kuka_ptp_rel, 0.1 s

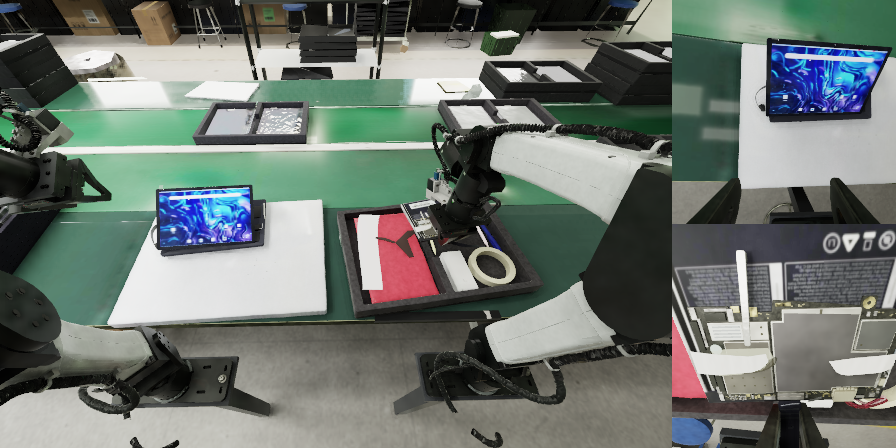R joints 5 85 62 -67 0 -6, 245 -261 112, 0 -1 -100, 19 -98 0, 12. L joints 40 77 85 -82 21 30, 236 400 265, 44 -10 -89, 8 -99 15, 60. Camera -85 -16 588, 62 -1 -78, -2 -100 0

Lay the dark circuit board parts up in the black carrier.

R: PTP_REL {A1 -3.15, A2 2.12, A3 1.66, A4 0.53, A5 -0.03, A6 -0.27}
R: GRIP(0.0)
L: GRIP(59.8)
